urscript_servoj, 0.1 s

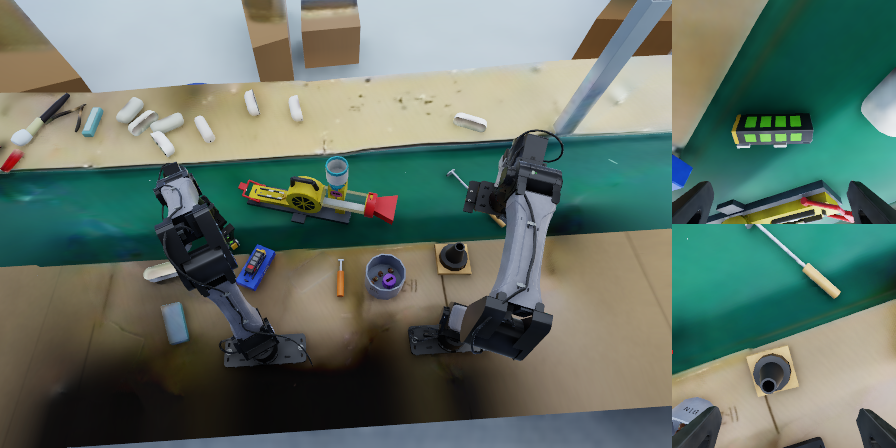R joints -22 69 79 -78 0 -2, 235 -319 233, 34 -13 -93, -34 -94 0, 91. L joints 26 105 76 -57 12 -104, 327 357 58, 14 -15 -98, 77 63 1, 89. Camera -193 49 982, 48 -1 -88, -6 -100 -2
servoj([-0.3812, 1.2103, 1.3836, -1.3564, 0.0007, -0.0308]) # right
rq_move(2) # right
servoj([0.4562, 1.8387, 1.3320, -0.9898, 0.2098, -1.8069]) # left
rq_move(10) # left

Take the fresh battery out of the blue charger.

rq_move(0) # right
servoj([0.4582, 1.8440, 1.3363, -1.0053, 0.2011, -1.8130]) # left
rq_move(9) # left
